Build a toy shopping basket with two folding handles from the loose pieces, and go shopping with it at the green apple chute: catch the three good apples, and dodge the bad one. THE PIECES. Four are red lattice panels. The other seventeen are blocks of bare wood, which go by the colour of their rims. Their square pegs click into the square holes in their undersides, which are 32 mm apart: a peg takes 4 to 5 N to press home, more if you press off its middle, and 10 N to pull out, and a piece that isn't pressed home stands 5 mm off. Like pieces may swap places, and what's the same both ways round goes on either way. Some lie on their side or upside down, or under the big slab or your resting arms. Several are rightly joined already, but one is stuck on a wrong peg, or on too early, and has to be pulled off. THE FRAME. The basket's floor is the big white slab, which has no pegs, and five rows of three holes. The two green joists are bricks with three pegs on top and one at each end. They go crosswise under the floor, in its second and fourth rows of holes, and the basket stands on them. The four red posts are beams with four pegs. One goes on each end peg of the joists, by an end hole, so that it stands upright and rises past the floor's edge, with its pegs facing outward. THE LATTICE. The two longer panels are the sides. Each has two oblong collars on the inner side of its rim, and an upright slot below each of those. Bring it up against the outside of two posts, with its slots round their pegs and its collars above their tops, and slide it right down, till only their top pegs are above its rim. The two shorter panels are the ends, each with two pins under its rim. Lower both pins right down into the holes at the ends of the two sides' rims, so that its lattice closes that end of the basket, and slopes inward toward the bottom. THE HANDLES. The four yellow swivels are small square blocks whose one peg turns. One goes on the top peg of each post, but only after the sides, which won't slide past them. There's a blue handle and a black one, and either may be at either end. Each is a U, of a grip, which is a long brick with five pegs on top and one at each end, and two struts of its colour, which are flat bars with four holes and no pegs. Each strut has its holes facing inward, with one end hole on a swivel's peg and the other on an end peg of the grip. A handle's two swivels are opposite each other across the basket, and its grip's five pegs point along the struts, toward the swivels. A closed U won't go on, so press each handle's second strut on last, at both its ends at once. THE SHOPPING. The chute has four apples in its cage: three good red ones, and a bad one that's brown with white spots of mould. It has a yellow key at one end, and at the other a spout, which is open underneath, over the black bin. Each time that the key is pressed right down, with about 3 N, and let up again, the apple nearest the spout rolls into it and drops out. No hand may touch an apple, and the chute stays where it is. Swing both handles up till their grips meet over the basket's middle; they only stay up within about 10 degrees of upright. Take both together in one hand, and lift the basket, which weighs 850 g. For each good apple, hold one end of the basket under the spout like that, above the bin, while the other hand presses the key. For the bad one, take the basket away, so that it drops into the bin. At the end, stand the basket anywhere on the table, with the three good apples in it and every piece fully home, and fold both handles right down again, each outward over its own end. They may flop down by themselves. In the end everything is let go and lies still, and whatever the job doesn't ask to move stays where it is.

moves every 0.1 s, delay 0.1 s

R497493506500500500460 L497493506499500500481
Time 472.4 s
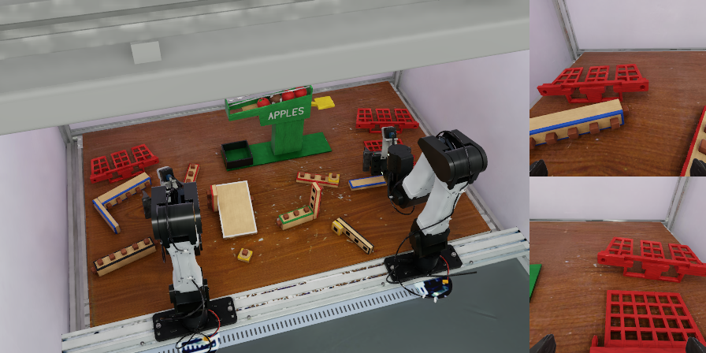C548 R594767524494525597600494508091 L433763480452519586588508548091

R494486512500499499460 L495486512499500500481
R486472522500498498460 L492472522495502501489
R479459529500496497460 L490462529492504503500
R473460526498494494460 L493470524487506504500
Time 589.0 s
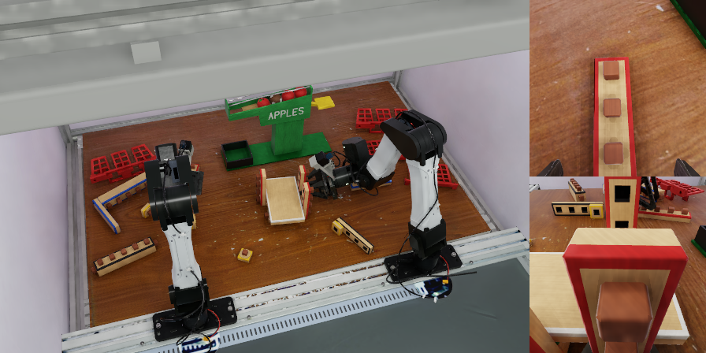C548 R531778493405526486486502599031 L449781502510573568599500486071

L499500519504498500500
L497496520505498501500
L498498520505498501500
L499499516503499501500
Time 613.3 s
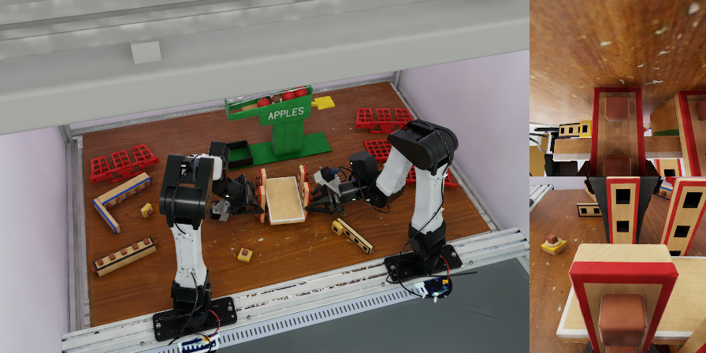C548 R534777477405528487487503599031 L502777473570571509488500599031

R500498500 L510493489494503493490
R499498500 L509493489494502492490
R499498500 L509493488493502492490
R500498500 L509493491495502493490
R500498500 L508494494496502494490
R500498500 L507494497498502495490
R499498500 L506495500499501495490
R500498500 L506495503500501496490
R500498500 L506495502500501496490
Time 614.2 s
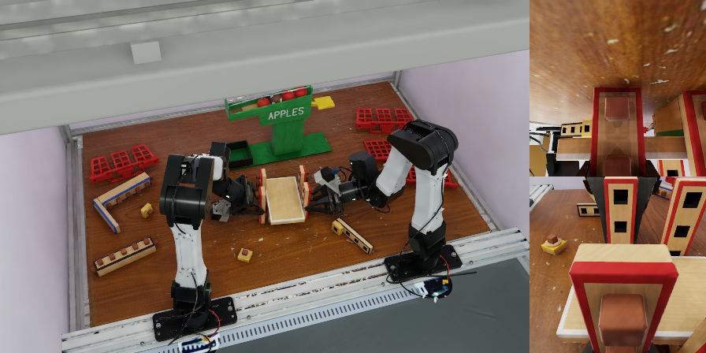C548 R534777477405528487487503599031 L503777473570571508488500599031

R500498501 L505496501500501496490
R499498500 L505496501499501496490
R499498500 L505496501499501496490
R499498500 L505496501499501496490
R500498501 L505496501499501496490
R500498501 L505496501499501496490
R500498500 L505496501500501496490
R499498499 L505495501500501497490
R499498499 L504496500
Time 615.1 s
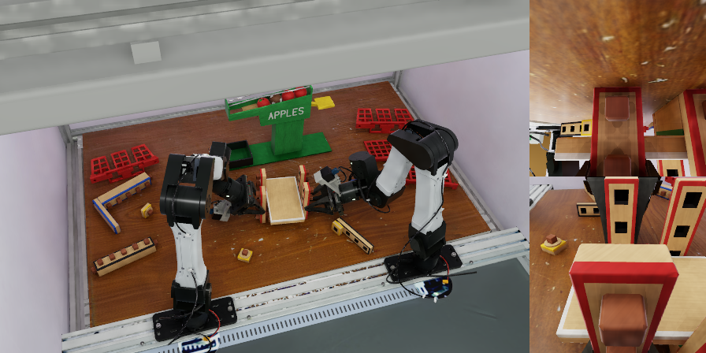C548 R534777477405528487487503599031 L503777473571570508489500599031

R500498500 L503496500
R500498500 L502496500
L502496500
R500498500 L502496500
R500498500 L502496500
R499498500 L502496500
R499498499 L502496500
R499498499 L502496500
L502497500
L502497500
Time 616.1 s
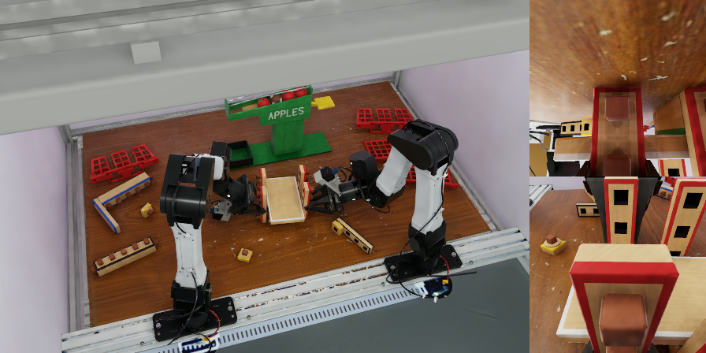C548 R534777477405527487487503599031 L504777473571570508489500599031

L502497500
L502497500
L501497500
L501497500
L501498499
L501498499
R498496499501498502490 L510493500501502495490
R496493499503498503490 L517488501501504492490
R496493499503497503490 L518487501502504492490
R494491498504497504490 L522485501503505490490
R493489498504496504490 L525482501504506489490
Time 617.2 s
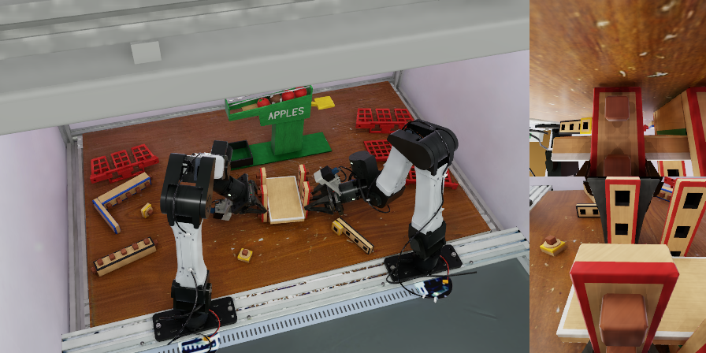C548 R534776477405527487487502599031 L504777474571570507489501599031

R493488498505496505490 L527481501504507488490
R492488498505496505490 L528479501505507487490
R492487498505495505490 L528479500505508486490
R492487497505495505490 L529478500505508488490
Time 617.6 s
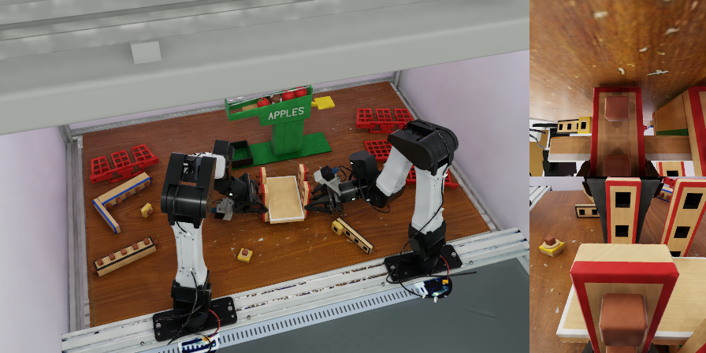C548 R534776478405527488488503599031 L505777474571570507488502599031

R492487497506495505490 L530478500506509489490
R492487497506495505490 L529478500506510488490
R492487497506495505490 L527479499506512486490
R492488496505495505490 L526480498506510484490
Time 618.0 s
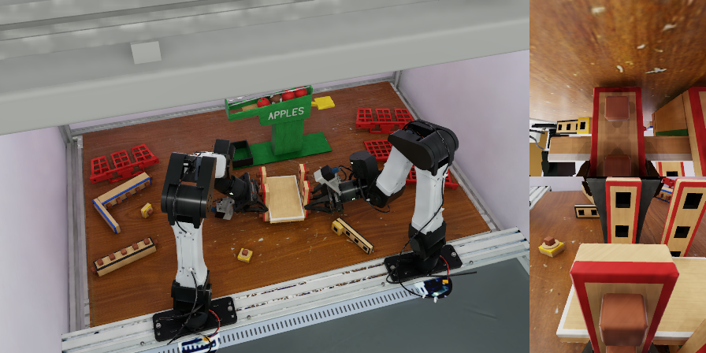C548 R534776478404527488488502599031 L505777475570571507488502599031

R492488496505494505490 L525480497506508482490
R491487495505494506490 L526479496506506484490
R491487495505494506490 L527479496506505485490
R491487496506494506490 L527478497506506486490
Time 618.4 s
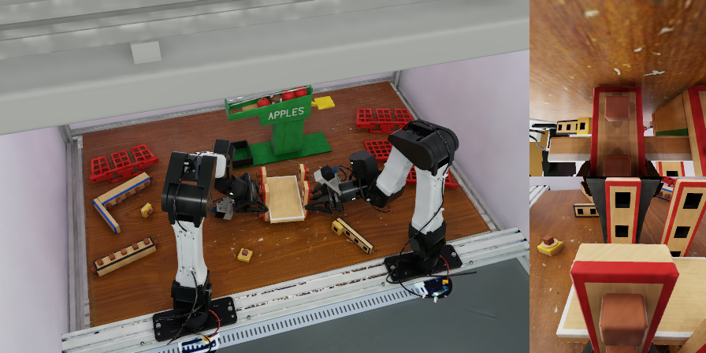C548 R534776478405528488489503599031 L505777475571570507488502599031

R491486496506494506490 L527477497506508486490
R491486496506494506490 L527477497506509486490
R491486496506494506490 L527477497506509486490
R491486496506494506490 L527477497505508486490
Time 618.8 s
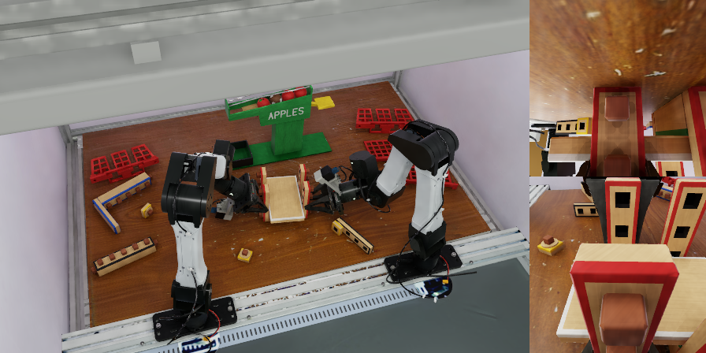C548 R534776478405528488489503599031 L505777475571570508488502599031

R491486496506494506490 L527477497505508486490
R491486496506494506490 L527477497505508486490
R491486496506494506490 L527477498505508486490
R491486496506494506490 L527477497505508486490
R491486496505494506490 L527477498505508486490
R496495498503497504490 L520484498504506490490
R500503500501500501490 L514490499503504494490
R500503500 L508496499502502498490
R499502500 L501502500500500501490
R499502501
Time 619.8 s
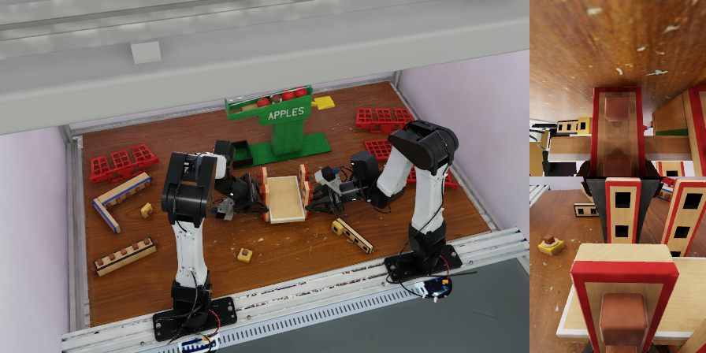C548 R534777478404527489489502599031 L506777475571570507488502599031

R499502501
R499502501 L501501500501500501530
R499502501 L501501500501500501530
R499502501 L501501500501500501525
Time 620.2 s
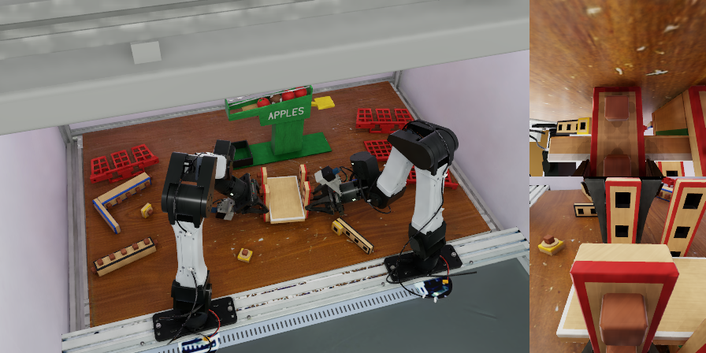C548 R534777478404527489489502599031 L506777475571570507488501599047

hold
L498502500
L498502499
L498502499
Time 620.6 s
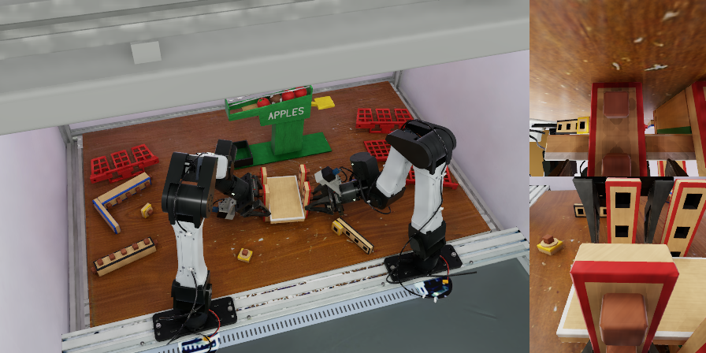C548 R534777478404527489489501599031 L507777475571570508489501599059

L498502499
L497502499
L491496498
L485489497
L474479498
L466470498502501502500
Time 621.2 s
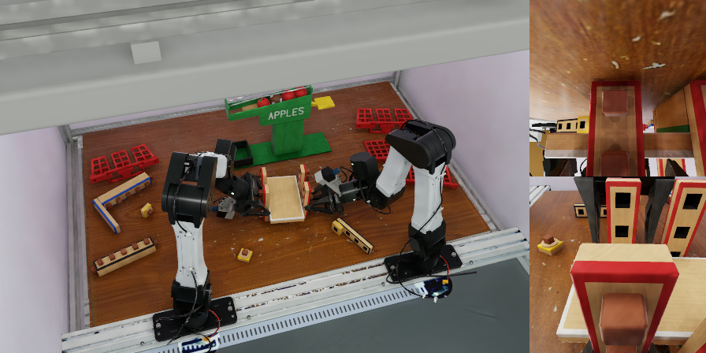C548 R534777478404526488488501599031 L505776475571570507489501599059

L471473497
L471480501506505504500
L470487506509507507500
L473492507509507507500
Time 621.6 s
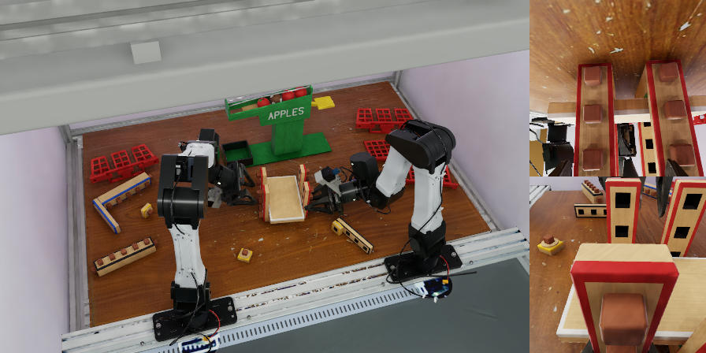C548 R534777478404526488488501599031 L497768479570570512489495599059

L468497513512507510500
L464504515512509513500
L470507511509507512500
L466507514511508514500
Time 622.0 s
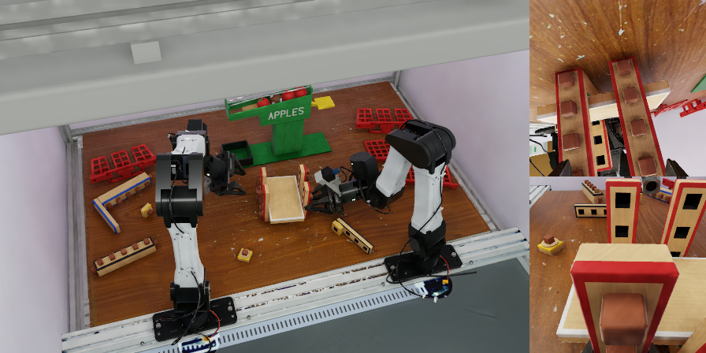C548 R534777478404526488488501599031 L489764485567572518495480598059

L464507515512509516500
L457507521514510519500
L452507523515510520500
L451509521515512521500
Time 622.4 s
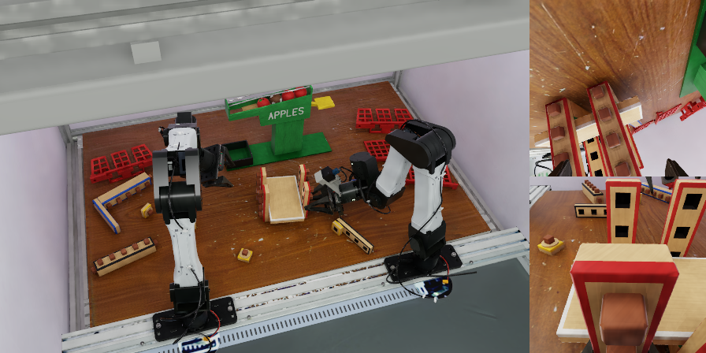C548 R534777478404526488488501599031 L480763492560576524505466594059

L451509520514512522500
R500500500500499500490 L451510519513513523500
R499500501500497500490 L450509519513513524500
L462509511508510519500
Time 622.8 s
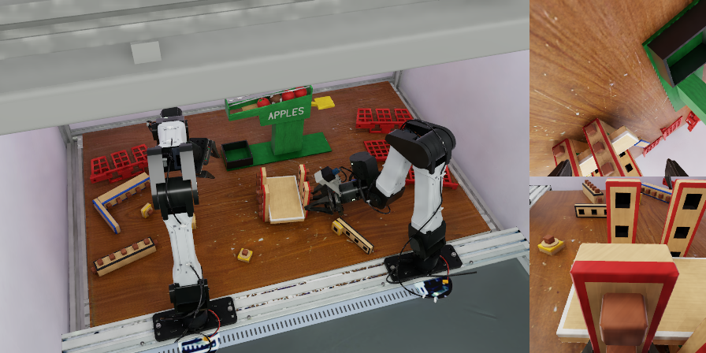C548 R534777478404526488487501599031 L468763500550581531521454586059

R499500501500495500490 L461509511508510519500
R500500501500494500490 L457509513508510521500
R500500501499495500490 L463508511506508518500
R501500501499494500490 L458508512506508519500
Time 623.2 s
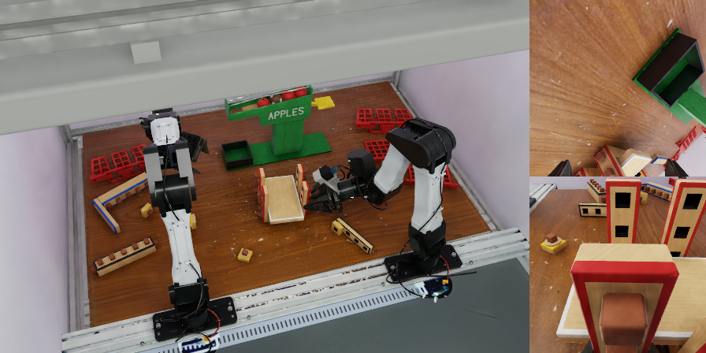C548 R533777479405527484483501599031 L458763505541584536536449578059

R501500501499493501490 L455507513507509521500
R501500500499493501490 L461507511506508518500
R501500500499493501490 L456508511506508520500
R501500500500492501490 L453507513506509522500
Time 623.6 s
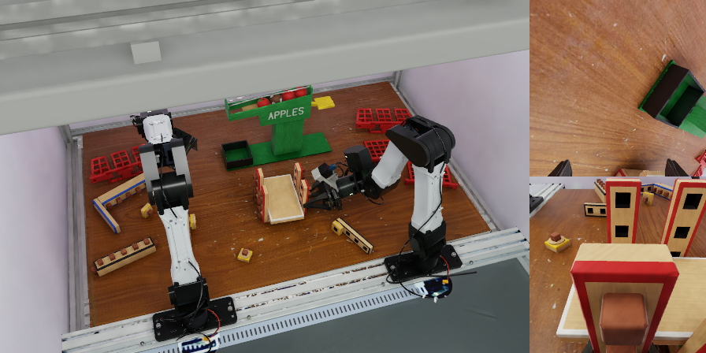C548 R532777480406527479478501598031 L449764508532586539549450571059

R501500500500493501490 L458506512505508519500
R501500500500493501490 L454506513505508521500
R501500501500492500490 L451507512504509522500
R501500501499494500490 L457506511504508520500
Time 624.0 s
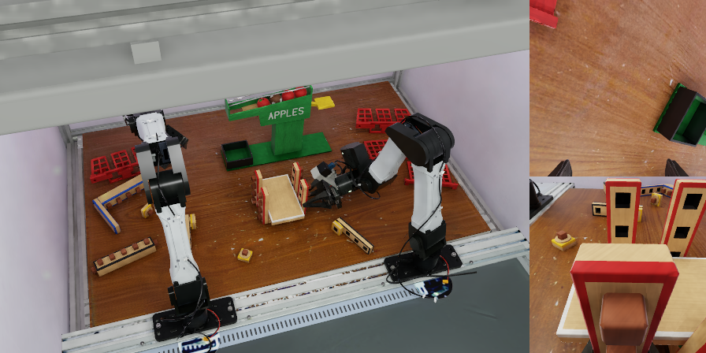C548 R532777480408527473472501596031 L440764512523588542561454564059

R501500501499493500490 L452507511503508521500
R502501499498493501490 L449507510503509523500
R502501499497493501490 L454506510502508521500
R503501498497494500490 L451507508502508522500
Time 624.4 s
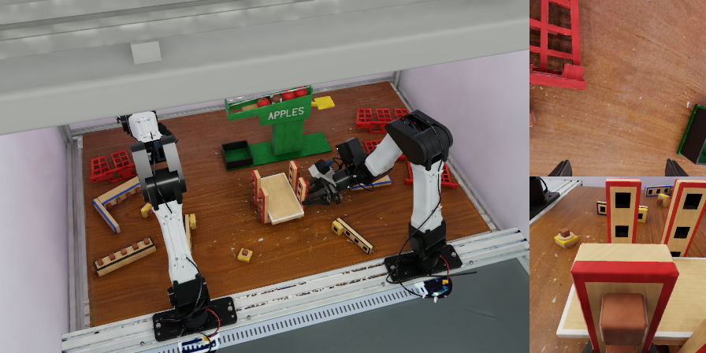C548 R531777482409527467466499594031 L430765516513589545573461556059

R503501497497494500490 L448507509501508523500
R503501496497495500490 L453507508501507521500
R504501496496495500490 L450508508500507522500
R504501495496496500490 L451509506499506521500
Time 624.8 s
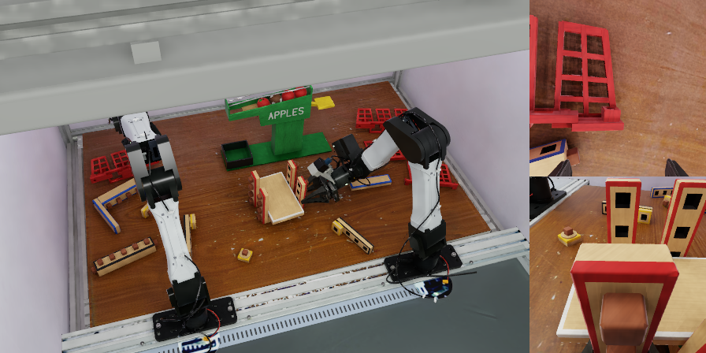C548 R530776483411528464461498592031 L419766519503589546582471550059

R504501495495497500490 L453508507499506520500
R505501494495498500490 L456508505499505518500
R505502494494498499490 L462508503499504516500
R505502494494498499490 L466507503499503514500
